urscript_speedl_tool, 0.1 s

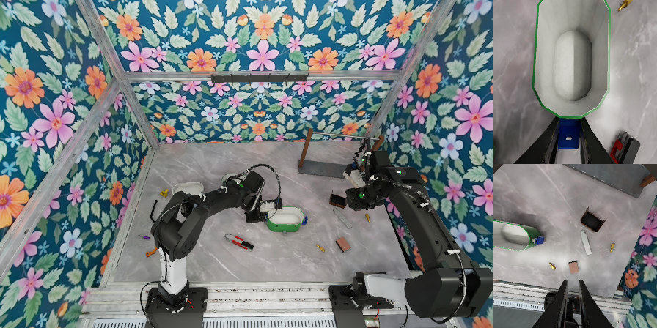R 360 683 372, -5 97 25, 98 0 19, 17. L 64 832 394, 49 87 -1, -1 -1 -100, 24. Camera 888, -1 78 63, 100 1 0

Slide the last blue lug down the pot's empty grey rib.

speedl(in_tool([0.000, 0.000, 0.000, 0.00, 0.00, 0.00]), a=5) # right
rq_move(208) # right
speedl(in_tool([-0.019, -0.005, 0.019, 0.00, 0.00, 0.00]), a=5) # left
rq_move(255) # left
